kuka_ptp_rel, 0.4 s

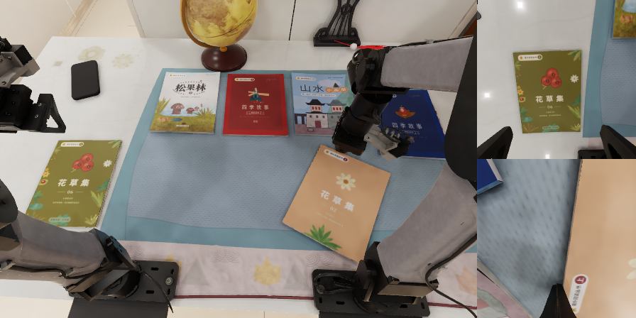R joints 0 103 64 -49 0 113, 311 -226 11, 2 0 -100, -92 39 -1, 0. L joints 41 84 79 -75 11 40, 233 397 176, 24 -1 -97, 0 -100 1, 92. Camera -45 -5 545, 51 5 -86, 5 -100 -2

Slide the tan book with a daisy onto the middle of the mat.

R: PTP_REL {A1 0.05, A2 -0.07, A3 -0.11, A4 0.14, A5 0.04, A6 0.01}
L: GRIP(92.0)
